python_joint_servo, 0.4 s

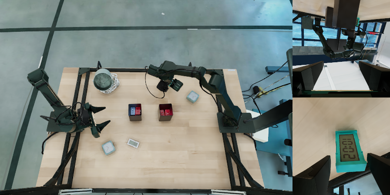R joints -26 133 106 -68 24 -77, 265 -122 59, 32 -27 -91, 65 76 0, 45. L joints -51 30 0 17 -75 -21, -10 243 181, 40 -92 -6, 91 40 -14, 80. Camera -302 38 1056, 41 -1 -91, 0 -100 1
right.servo_j([-0.462, 2.323, 1.855, -1.195, 0.418, -1.337])
right.gripper.move(0.045)
left.servo_j([-0.891, 0.528, 0.000, 0.291, -1.314, -0.365])
left.gripper.move(0.080)

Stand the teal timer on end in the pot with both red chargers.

right.servo_j([-0.548, 2.259, 1.828, -1.161, 0.201, -1.444])
right.gripper.move(0.000)
